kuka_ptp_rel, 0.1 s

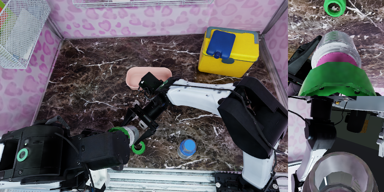R joints 47 116 75 -36 -79 94, 137 90 150, -70 69 -18, -68 -72 -14, 66. L joints -80 63 70 -80 -22 113, 99 113 234, 41 -20 -89, 19 97 -13, 68. Camera -4 -8 699, 46 9 -88, 4 -100 -8

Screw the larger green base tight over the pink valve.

R: GRIP(24.3)
L: PTP_REL {A1 -0.77, A2 0.39, A3 1.41, A4 -1.44, A5 -0.12, A6 -3.65}
L: GRIP(27.1)
